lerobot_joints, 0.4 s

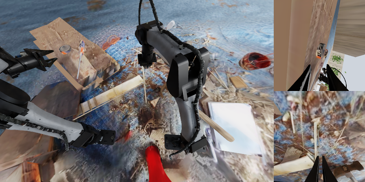R joints 27 139 128 -79 0 17, 421 -20 55, 0 0 -100, 16 -99 0, 10. L joints 51 115 89 -34 58 -39, 400 500 163, 83 -32 -45, 45 -9 89, 39. Camera 56 1 554, 37 5 -93, 6 -100 -3
{"right_j1.pos": 26.7, "right_j2.pos": 139.0, "right_j3.pos": 127.6, "right_j4.pos": -78.6, "right_j5.pos": 0.1, "right_j6.pos": 17.4, "right_grip.pos": 10, "left_j1.pos": 51.5, "left_j2.pos": 114.7, "left_j3.pos": 89.5, "left_j4.pos": -34.0, "left_j5.pos": 58.2, "left_j6.pos": -39.1, "left_grip.pos": 42}

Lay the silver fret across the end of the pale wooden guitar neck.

{"right_j1.pos": 26.7, "right_j2.pos": 139.0, "right_j3.pos": 127.6, "right_j4.pos": -78.6, "right_j5.pos": 0.1, "right_j6.pos": 17.4, "right_grip.pos": 11, "left_j1.pos": 51.4, "left_j2.pos": 103.3, "left_j3.pos": 88.9, "left_j4.pos": -49.8, "left_j5.pos": 54.5, "left_j6.pos": -20.7, "left_grip.pos": 43}
